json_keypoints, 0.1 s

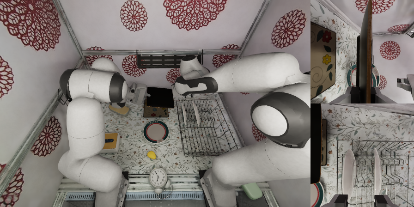R 448 -177 273, -1 -18 -98, -1 -98 18, 31. L 537 94 180, -1 -96 -29, 0 -29 96, 7. Camera -136 47 897, 64 0 -76, -2 -100 -1
{"right": {"points": [448.9, -155.3, 390.7, 448.1, -151.8, 268.1, 447.4, -202.1, 277.3]}, "left": {"points": [538.0, 208.9, 215.0, 536.6, 90.2, 193.1, 536.6, 98.0, 167.3]}}

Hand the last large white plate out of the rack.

{"right": {"points": [440.9, -151.2, 364.7, 440.6, -161.3, 242.4, 439.9, -210.5, 257.2]}, "left": {"points": [544.6, 209.1, 214.8, 543.4, 94.6, 177.7, 543.4, 102.3, 159.3]}}
